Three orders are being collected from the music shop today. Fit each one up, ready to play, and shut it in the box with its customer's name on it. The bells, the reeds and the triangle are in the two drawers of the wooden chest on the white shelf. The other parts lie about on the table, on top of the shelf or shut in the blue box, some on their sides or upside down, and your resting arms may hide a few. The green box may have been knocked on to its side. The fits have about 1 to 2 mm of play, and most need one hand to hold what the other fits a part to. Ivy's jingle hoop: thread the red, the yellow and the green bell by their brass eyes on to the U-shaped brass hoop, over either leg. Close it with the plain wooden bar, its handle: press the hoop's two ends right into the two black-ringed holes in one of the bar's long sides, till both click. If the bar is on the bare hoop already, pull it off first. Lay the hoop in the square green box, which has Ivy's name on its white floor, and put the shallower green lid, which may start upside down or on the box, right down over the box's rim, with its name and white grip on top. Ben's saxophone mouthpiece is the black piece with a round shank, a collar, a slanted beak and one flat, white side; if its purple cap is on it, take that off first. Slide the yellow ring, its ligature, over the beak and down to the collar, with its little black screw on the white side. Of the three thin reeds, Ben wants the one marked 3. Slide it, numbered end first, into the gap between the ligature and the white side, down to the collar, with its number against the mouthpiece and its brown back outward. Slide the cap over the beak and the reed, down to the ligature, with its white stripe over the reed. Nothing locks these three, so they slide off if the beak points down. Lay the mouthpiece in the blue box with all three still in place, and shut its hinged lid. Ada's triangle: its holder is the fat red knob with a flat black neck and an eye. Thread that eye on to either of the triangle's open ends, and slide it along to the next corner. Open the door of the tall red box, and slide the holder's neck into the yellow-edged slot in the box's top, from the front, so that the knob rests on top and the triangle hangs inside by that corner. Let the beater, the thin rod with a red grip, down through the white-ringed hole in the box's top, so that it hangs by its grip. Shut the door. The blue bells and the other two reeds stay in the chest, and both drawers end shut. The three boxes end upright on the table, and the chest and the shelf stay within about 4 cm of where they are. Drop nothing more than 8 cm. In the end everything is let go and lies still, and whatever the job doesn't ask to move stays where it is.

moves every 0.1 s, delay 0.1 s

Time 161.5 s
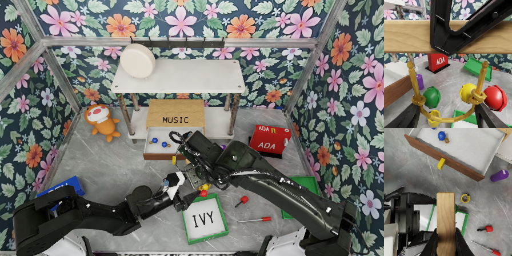C550 R502659343476585547587498550019 L500676340587504550550501413068

R506510498500500497490
R505507499
R504505500501500499490
R503507500
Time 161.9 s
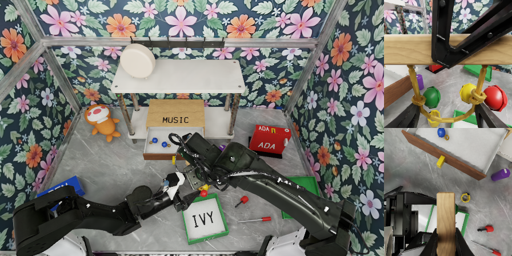C550 R502661343476585546587497550019 L500675340587504550550501413068

R504508500501500500490
R504511499
R503513499
R503513498 L500498500
